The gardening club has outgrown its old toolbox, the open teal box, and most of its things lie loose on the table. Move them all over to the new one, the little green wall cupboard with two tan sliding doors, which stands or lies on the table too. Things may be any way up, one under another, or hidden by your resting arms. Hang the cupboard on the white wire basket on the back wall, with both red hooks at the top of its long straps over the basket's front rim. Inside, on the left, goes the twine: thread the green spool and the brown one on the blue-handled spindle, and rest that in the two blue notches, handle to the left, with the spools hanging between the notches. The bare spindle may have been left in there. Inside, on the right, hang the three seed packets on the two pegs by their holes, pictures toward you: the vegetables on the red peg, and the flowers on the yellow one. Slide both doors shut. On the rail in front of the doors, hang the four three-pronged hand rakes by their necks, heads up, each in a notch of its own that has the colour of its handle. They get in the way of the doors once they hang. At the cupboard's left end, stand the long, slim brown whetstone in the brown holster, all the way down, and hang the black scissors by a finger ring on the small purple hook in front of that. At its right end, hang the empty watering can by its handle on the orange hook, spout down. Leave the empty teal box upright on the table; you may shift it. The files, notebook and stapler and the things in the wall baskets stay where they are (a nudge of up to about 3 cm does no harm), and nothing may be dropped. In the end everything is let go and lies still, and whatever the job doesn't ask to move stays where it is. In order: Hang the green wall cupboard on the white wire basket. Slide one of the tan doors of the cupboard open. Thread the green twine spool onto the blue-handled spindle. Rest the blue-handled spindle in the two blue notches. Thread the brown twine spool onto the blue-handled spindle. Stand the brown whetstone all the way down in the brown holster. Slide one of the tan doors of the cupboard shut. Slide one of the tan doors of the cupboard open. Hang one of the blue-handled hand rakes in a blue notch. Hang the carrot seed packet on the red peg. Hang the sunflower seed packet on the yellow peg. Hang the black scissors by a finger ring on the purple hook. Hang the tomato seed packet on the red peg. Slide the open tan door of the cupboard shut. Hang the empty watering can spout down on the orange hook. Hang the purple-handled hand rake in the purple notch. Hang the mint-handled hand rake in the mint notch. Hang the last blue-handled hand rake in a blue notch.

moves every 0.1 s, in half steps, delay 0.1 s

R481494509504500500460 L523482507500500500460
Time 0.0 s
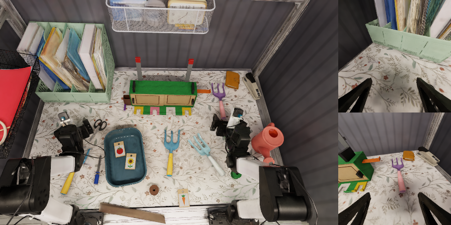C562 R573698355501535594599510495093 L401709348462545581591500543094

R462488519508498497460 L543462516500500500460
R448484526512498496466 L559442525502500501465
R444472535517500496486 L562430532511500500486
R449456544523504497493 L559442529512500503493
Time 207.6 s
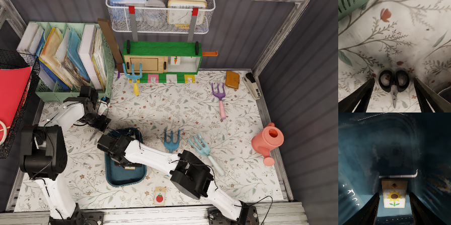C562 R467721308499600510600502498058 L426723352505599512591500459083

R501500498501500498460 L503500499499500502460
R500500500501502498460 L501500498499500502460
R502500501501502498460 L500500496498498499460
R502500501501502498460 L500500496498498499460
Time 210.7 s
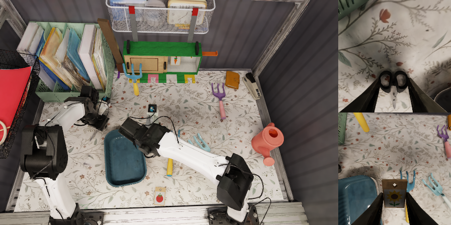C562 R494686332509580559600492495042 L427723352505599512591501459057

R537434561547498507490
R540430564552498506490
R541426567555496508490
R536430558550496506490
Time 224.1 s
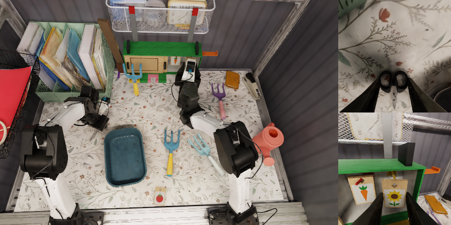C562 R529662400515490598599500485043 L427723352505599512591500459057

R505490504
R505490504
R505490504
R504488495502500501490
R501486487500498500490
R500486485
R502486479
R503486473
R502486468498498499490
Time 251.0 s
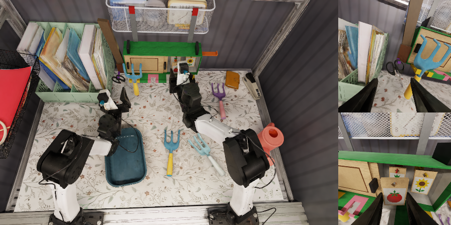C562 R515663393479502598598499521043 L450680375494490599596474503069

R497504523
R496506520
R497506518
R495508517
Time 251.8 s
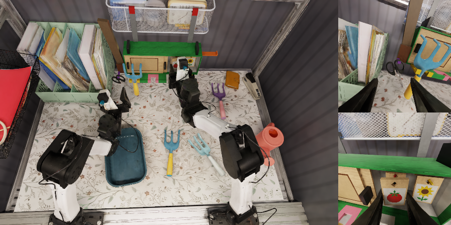C562 R515663398481500598598500519043 L450680375494490599596474503069

R498508514502500501490
R499510513
R499510508
R497508507
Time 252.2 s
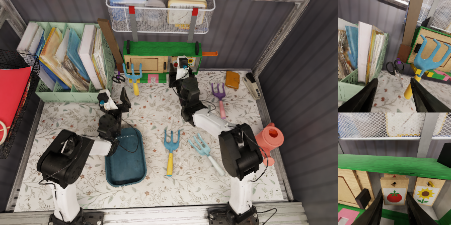C562 R515663400481500598598500519043 L450680375494490599596474503069

R496506505
R496506505
R496506505
R496504505
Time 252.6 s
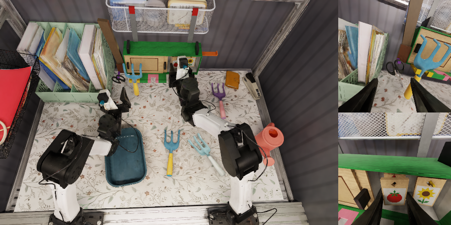C562 R515663400481499598598500519043 L450680375494490599596474503069

R497506503
R499506502
R500506500
R500506500
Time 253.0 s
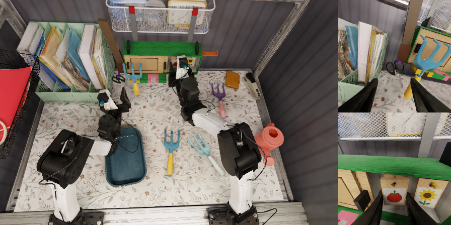C562 R515663400481498598598500519043 L450680375494490599596474503069

R500506500
R500506500
R500506500
R500506500
R500506500
R500506500
R500506500
R500504500
R500504500
R500504500
R500504500
R500504500
R500504500
R502504501
R499504502
R497502503
R497502507
R500504511500502500490
R501502513
R501502513
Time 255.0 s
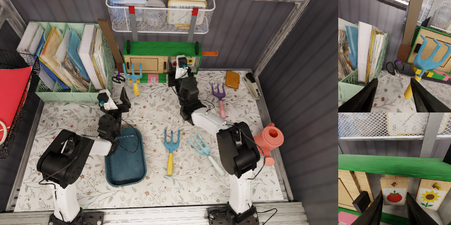C562 R514663402480498598598500520043 L450680375494490599596474503069

R501502513502502501490
R499502513
R501502509
R500502504
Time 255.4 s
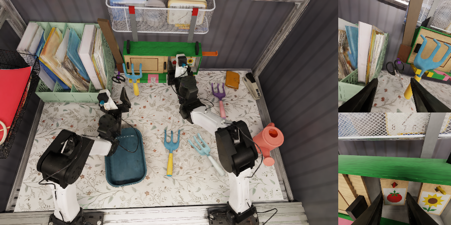C562 R514663404481497598598500519043 L450680375494490599596474503069

hold
hold
hold
R500502500498500499514 L520506478487504501478
R500502500500500500509 L541510454471508503478
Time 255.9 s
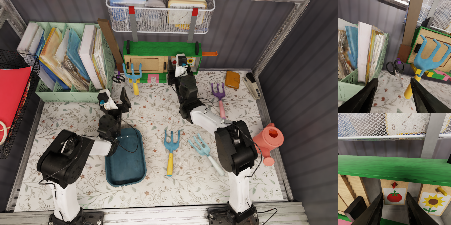C562 R514663404481497598598500519043 L450680375494490599596474503064

R500502500500500500508 L538508455472508504488
R500492500 L542498446469508502500
R501488498 L539508443462506504500
R501488498 L525522450464504504500
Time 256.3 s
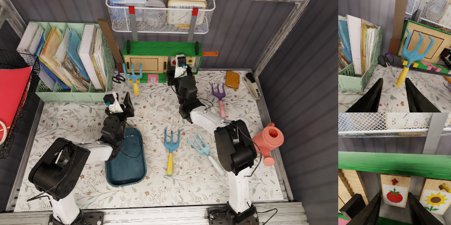C562 R514665404481499598598500519051 L458680370500500600597475500048

R501488487 L532524444461506505500
R500488478 L537534437453506509500
R500488478 L527532446460504507500
R508492456 L534524440460504507500
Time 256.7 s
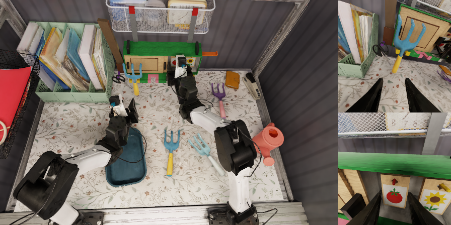C562 R514665404481497598598500519051 L465682361505520598597477500048

R512494436 L534522440458504506500
R509494441 L523512451467502506500
R506494438 L530508443465504505500
R507486431 L532514438460504507500
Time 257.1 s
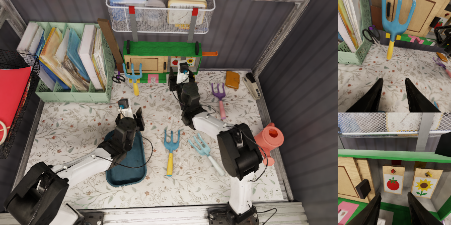C562 R516666397481498598598499519051 L472685354509537592598480499048

R508482440 L523510449467502506500
R534468460502506505500 L522508448470502505500
R560452480506512507500 L513510449470500505500
R587446484508516508500 L519510445467502506500
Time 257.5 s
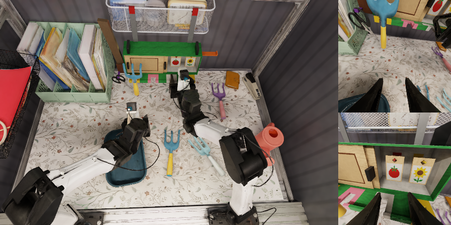C562 R517669390482502598598498518051 L478688347511552585599483498048

R579446487508516508500 L517500455475502503500
R581448488508516506500 L520506452474504504500
R580452484507516505500 L520514448470504505500
R586454480507516505500 L528516442466506503500
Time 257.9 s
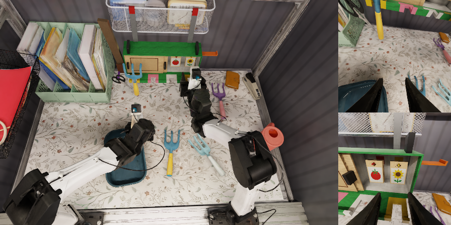C562 R530666390490501599599498510051 L482689341511563577599485498048

R568454483507514505500 L521514455472504504500
R572454484507514505500 L517528453471504507500
R573458485507514505500 L518538447466504508500
R586462481505516504500 L527538440464506509500
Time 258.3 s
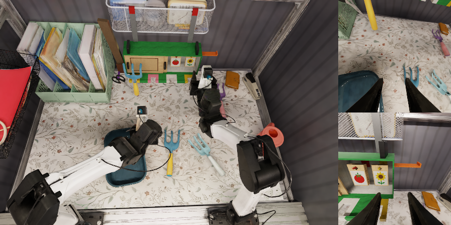C562 R542663389498500600600499502051 L488690335513571569599485497048

R565462484505512504500 L518526451472504506500
R565468495505512504500 L519526449471504507500
R565478505505514504500 L519530445466504508500
R574484514505514504500 L529534441464506509500
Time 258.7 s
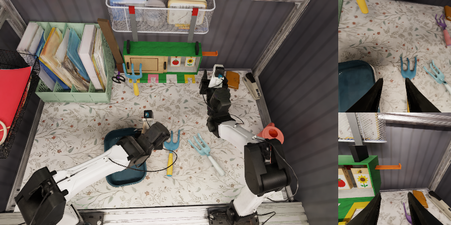C562 R553661390506500600600499494051 L493694329514580558599486496048

R570494534506514502500 L529536434462508508500
R556508554506512502500 L526538433461508510500
R539520568506510502500 L524538432461508510500
R519512547506506502500 L512528446470504509500
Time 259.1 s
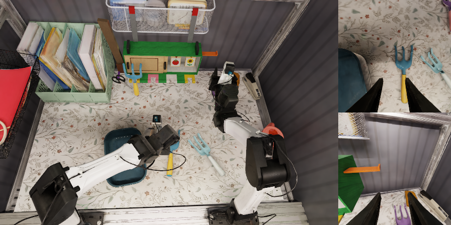C562 R566664396515500599599498485051 L500699322515588544599487493048

R509490521507502503500 L513528443468504508500
R501468503511500505500 L516528440466504510500
R500460500514500504500 L523528440464506509500
R500460500512500503500 L513524449471504507500
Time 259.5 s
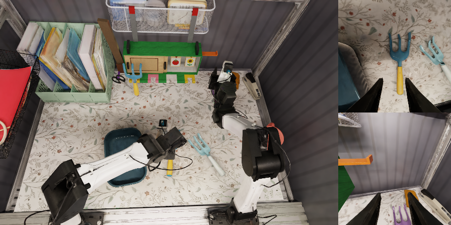C562 R567669400517503599599498483051 L505702316515594532599487492048

R500462500512500503500 L503520451475504509500
R500466500509500504500 L499516456476502510500
R499474497507500503500 L504514460479504509500
R499480497 L503514462479504509500
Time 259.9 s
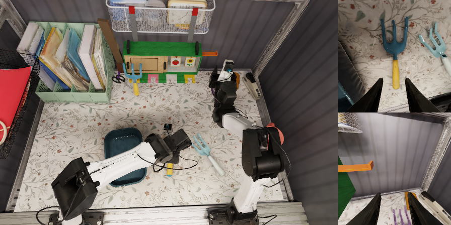C562 R567666400517500599599499483051 L509705311514597521599487491048

R502484496 L498514464482502508500
R502488496 L496512468484502508500
R502488496 L496510468484502508500
R499490497 L497510471485502509500
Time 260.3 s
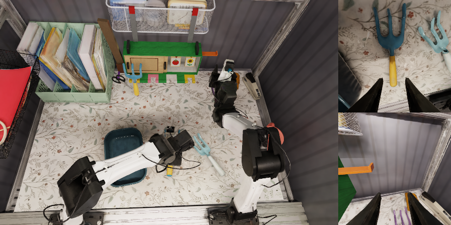C562 R567665400517499599599500483051 L511707308514598515599487490048

R501494498 L496510472485502509500
L491508475488500508500
L487506479491500507500
L485502483492500508500
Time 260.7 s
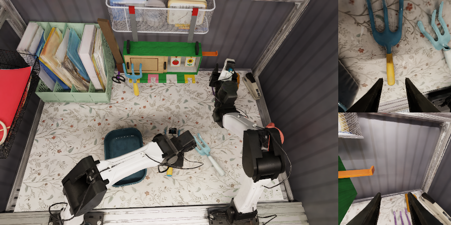C562 R567664400517498599599500483051 L512708306514598511599487489048

L485502483494500508500
L485502485494500508500
L485502485494500508500
L488502488495500507500
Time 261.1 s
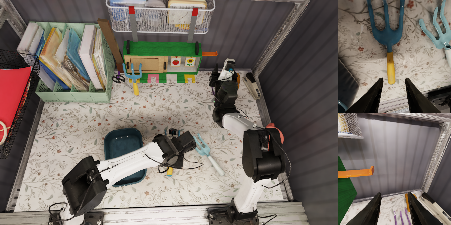C562 R567664400517498599599500483051 L512708305513599510599488489048

L492502492
L495500496
hold
hold
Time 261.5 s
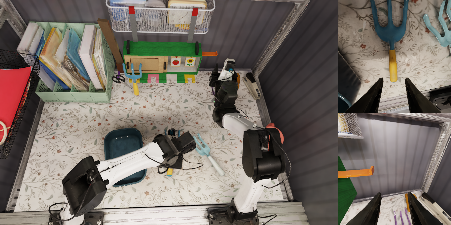C562 R567664400517498599599500483051 L511708304510599508599490490048

hold
hold
L503524503497498503500
L504544506492496508500
L504556506490496509500
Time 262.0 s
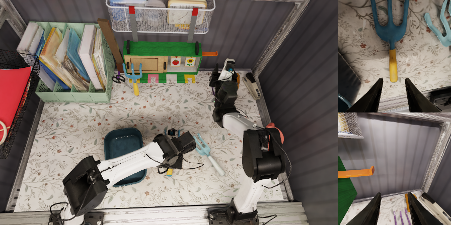C562 R567664400517498599599500483051 L511709304509599507599491490048

L500550504492496510500
L499536502495498507500
L501524503498500506500
L501518503
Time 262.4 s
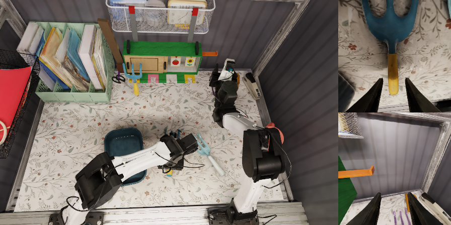C562 R567664400517498599599500483051 L511718304504600503600496491048

L498516504
L497516503498498504500
L497518503
L498522504500500504500
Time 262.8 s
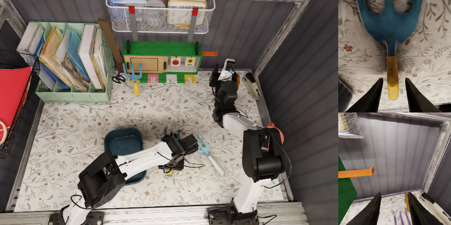C562 R567664400517498599599500483051 L511720304502600502600498491048

L498518504
L498512504
L500504504
L502502505
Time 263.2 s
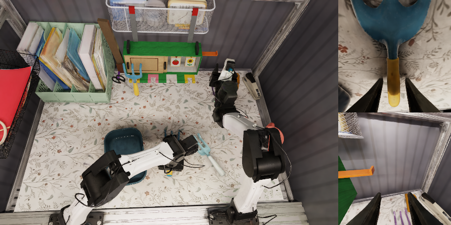C562 R567664400517498599599500483051 L511723303500600500600500491048

L502502505
L500502504
L500502504
L498502504
L497502503
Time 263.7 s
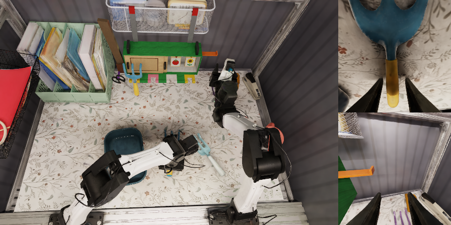C562 R567664400517498599599500483051 L512723304501600501600499491048

L496502500
L496502500
L496502498
L496502498
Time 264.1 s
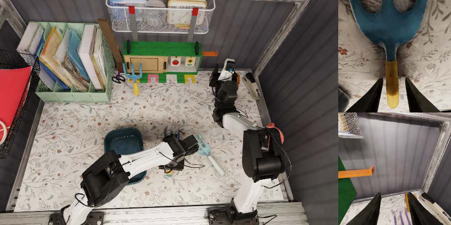C562 R567664400517498599599500483051 L512723304501600502600499491048

L496502498
L496502498
L496502498
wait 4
L498500499499500502460
L500500500499500502460
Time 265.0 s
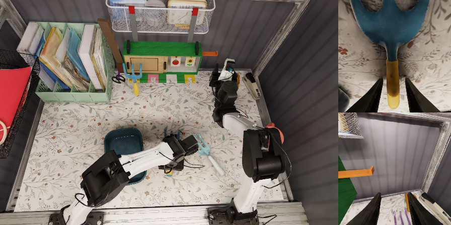C562 R567664400517498599599500483051 L511723304501600502600500491038

L500500500499500502472
L500498500500500500478
L502498501500500500478
L502498501500500500478
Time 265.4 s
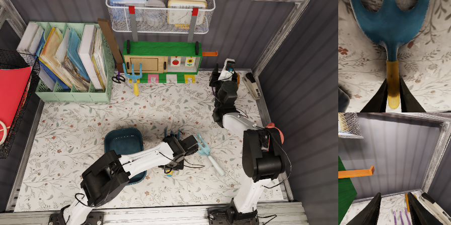C562 R567664400517498599599500483051 L511723304500600502600500491023

hold
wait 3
R481490477500498500471 L499472502
R464478457500494500471 L498446506501498498490
R464474457500494500485 L498446506
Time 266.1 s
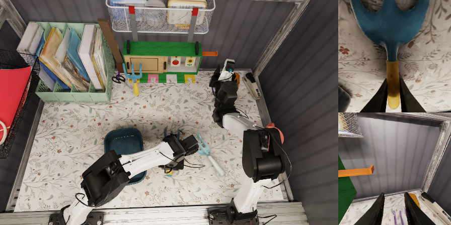C562 R567665399517499599599500483030 L511722304500600502600501491023

R455454457504494502500 L485434520515500495490
R454452459506496502500 L472422532526502494490
R459470459 L469414537530502491490
R449478461500496500500 L466404551540504486490
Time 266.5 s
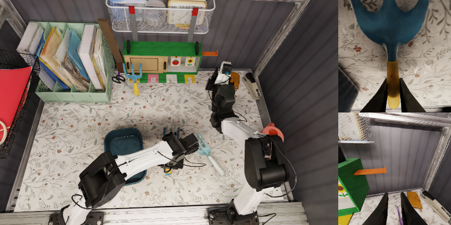C562 R560660393514498599599500486023 L509717305498600505600502490023

R444480464500496500500 L462408560545504486490
R450482468 L464424554541504489490
R444486474500496500500 L468422560545506486490
R439490481500496500500 L470418568549506486490
